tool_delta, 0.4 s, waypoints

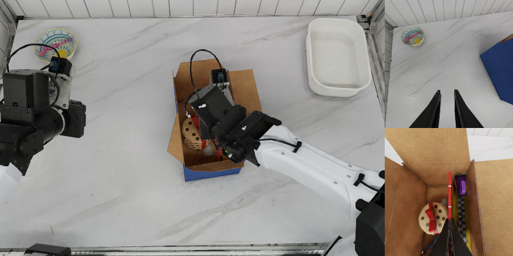R 59 721 352, -8 78 62, 99 1 12, 4. L -253 646 330, 11 77 63, 99 -1 -17, 25. Camera 846, 0 91 40, 100 0 0

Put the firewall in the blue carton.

R490502512498497498496 L500500500500500500501
